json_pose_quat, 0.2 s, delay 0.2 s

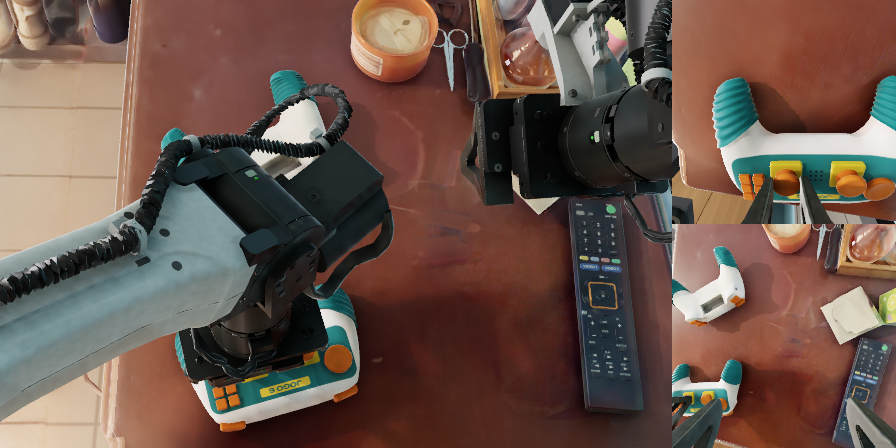R 302 -191 202, 40 20 -89, 15 -98 -15, 89. L 195 16 66, 0 2 -100, 25 -97 -2, 19. Camera 3 0 703, 44 -8 -89, -4 -100 7
{"right": {"position": [0.302, -0.191, 0.202], "rotation": [0.092, -0.971, -0.055, -0.212], "gripper": 0.089}, "left": {"position": [0.195, 0.016, 0.066], "rotation": [0.008, -0.992, -0.124, 0.000], "gripper": 0.019}}

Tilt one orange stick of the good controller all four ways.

{"right": {"position": [0.301, -0.191, 0.202], "gripper": 0.090}, "left": {"position": [0.196, 0.014, 0.066], "rotation": [0.021, -0.983, -0.127, -0.132], "gripper": 0.013}}
